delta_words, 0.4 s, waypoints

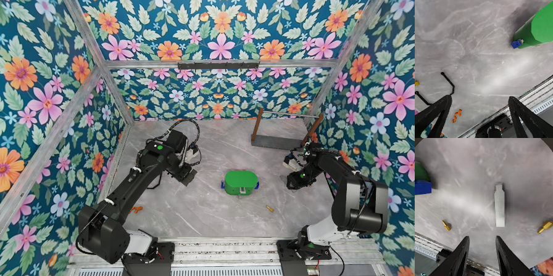R 389 814 370, -19 98 0, 91 18 36, 44. L -106 699 377, 19 95 24, 77 0 -63, 92. Camera 888, -1 78 63, 100 1 0

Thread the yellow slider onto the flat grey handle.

R right 31 down 21 away 12 ccw 8 tipright 12 close 6 L left 68 up 4 near 11 tipnear 3 ccw 17 tipleft 1 open 1
